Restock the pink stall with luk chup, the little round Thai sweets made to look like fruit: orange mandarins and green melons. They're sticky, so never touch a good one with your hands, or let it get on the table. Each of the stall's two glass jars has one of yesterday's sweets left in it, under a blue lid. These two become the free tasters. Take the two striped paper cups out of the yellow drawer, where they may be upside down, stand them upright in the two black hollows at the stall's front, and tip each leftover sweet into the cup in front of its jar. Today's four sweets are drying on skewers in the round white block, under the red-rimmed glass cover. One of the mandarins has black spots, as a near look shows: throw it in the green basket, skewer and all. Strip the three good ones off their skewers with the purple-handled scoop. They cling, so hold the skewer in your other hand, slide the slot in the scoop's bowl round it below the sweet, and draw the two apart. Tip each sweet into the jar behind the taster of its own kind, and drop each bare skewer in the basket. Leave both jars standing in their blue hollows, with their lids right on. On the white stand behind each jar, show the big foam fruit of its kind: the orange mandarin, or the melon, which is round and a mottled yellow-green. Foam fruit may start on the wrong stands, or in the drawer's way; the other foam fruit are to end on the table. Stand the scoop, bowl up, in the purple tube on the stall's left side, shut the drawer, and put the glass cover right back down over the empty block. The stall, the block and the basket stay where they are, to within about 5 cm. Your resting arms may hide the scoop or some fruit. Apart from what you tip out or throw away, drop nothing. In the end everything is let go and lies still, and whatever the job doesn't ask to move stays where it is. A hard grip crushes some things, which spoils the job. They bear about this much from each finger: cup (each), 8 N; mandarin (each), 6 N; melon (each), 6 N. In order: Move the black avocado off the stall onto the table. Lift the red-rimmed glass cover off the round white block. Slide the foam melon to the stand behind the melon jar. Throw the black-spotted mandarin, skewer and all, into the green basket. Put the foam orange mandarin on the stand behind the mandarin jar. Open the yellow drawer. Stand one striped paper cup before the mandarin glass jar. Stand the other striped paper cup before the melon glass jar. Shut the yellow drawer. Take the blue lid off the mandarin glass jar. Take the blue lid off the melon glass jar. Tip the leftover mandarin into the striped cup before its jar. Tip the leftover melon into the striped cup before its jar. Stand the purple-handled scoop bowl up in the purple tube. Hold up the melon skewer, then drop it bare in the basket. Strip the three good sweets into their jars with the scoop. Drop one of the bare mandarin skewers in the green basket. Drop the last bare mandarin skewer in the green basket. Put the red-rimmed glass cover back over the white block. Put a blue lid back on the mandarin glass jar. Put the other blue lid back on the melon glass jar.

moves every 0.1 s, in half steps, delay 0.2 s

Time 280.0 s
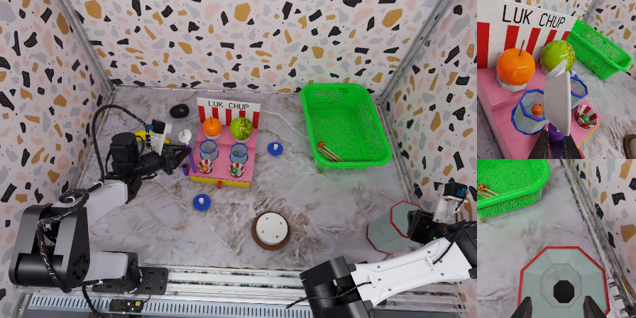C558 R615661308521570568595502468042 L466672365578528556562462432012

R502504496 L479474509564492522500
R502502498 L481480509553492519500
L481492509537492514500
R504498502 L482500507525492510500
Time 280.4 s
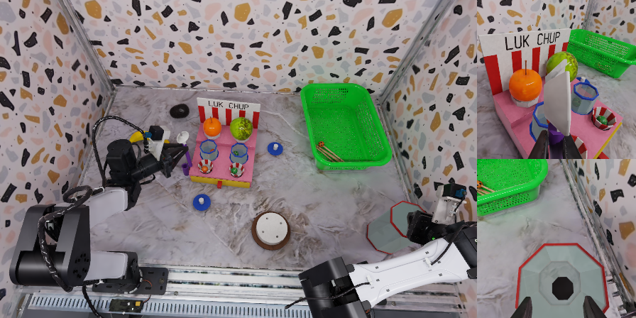C558 R614661307523571567594500467042 L464671366576518562564487425012

R504498502 L486504505516492507500
L488508503512494505500
L488510503508494503500
L488512503508494503500
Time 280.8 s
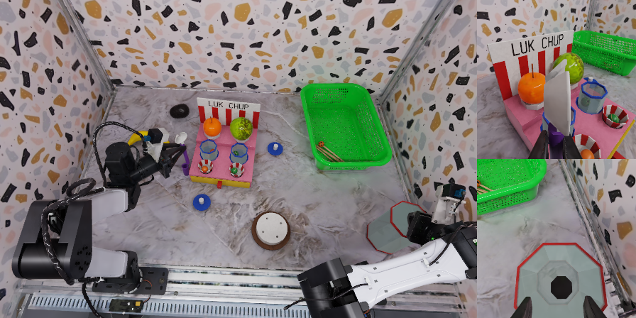C558 R615661307524571566594499467042 L463672367575516564565495425012

L492506499508496503500
L494500496510496503500
L494496496510496503500
L496494498510496503500
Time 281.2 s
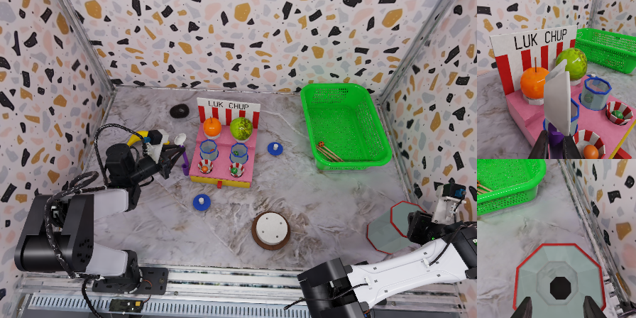C558 R615661307524571566594499467042 L462674368575517565566494425012

L496496498510496503500
L496496498508496503500
L496496500508496503500
L496494502506496504500
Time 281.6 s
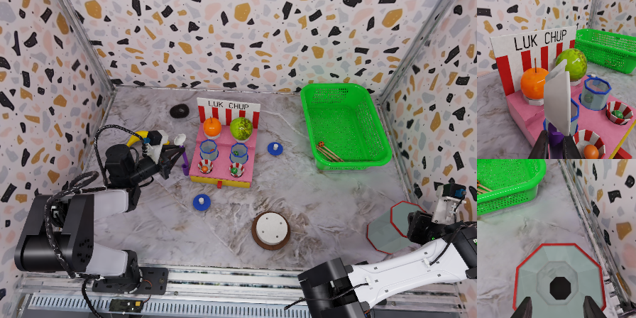C558 R615661307524571566594499467042 L461674367575516565566495425012

L496494502504496504500
L496496502
L498496500
hold
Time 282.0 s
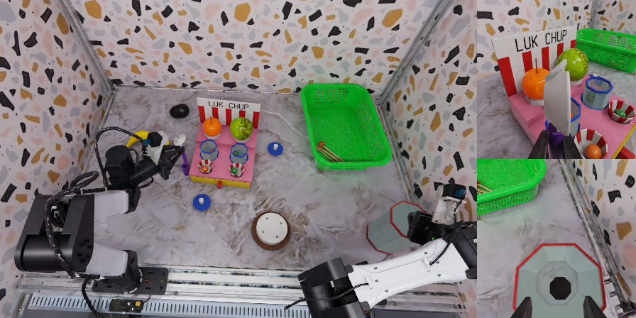C558 R615661307524571566594499467042 L461674367574515566567498426012

hold
hold
L502504498
L502504498
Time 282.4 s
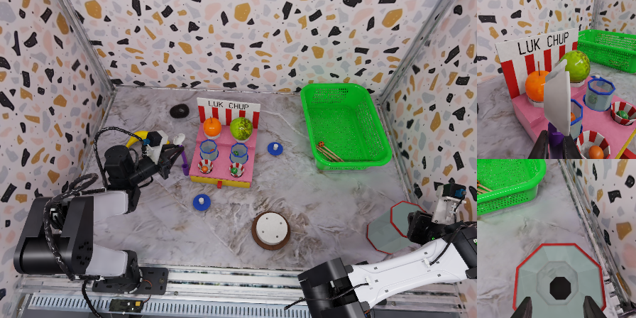C558 R615661307524571566594499467042 L461673367573515567568499426012

hold
hold
hold
hold
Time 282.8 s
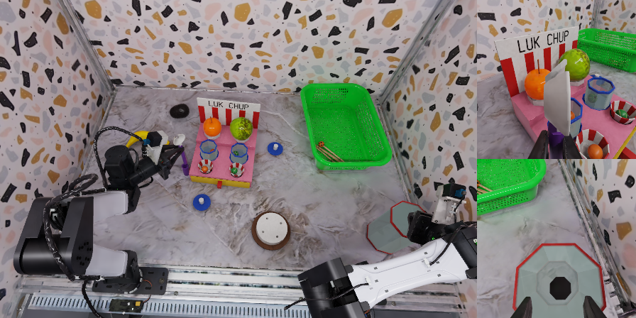C558 R615661307524571566594499467042 L461673367573516567568499426012

hold
R509514509502502498500 L500502498
R515524517504502496500 L498504498
R519530521504504494500 L498504498
R521516513504506494500
R518512507502506494500 L498502500
